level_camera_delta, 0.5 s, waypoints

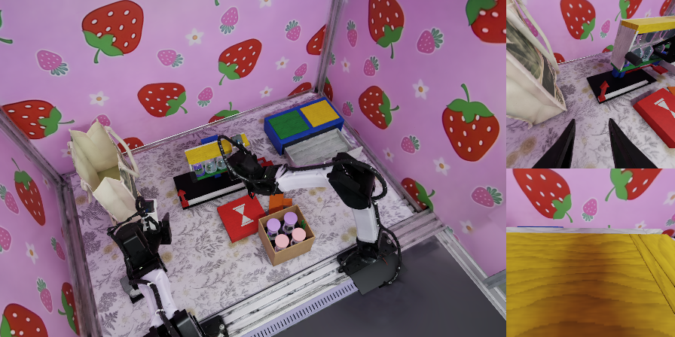R -67 938 681, -35 40 84, 92 0 39, 42. L -293 934 447, 0 42 91, 100 0 0, 45. Camera 1096, 0 83 56, 100 1 0

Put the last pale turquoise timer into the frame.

R510490466498497499499 L500500500500500500501
